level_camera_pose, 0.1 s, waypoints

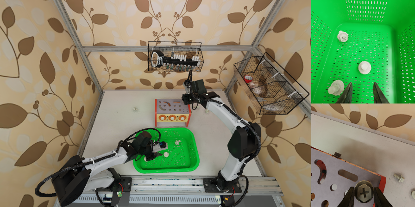R 190 662 587, -26 71 65, 93 2 35, 31. L 17 796 272, 72 68 13, 15 4 -99, 33. Camera 875, -1 77 63, 100 1 0
R548665397474571565593502535031 L504699318572568513515504401033

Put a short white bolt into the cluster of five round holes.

R548665399476569568595500532000 L505700317570571511516500401034
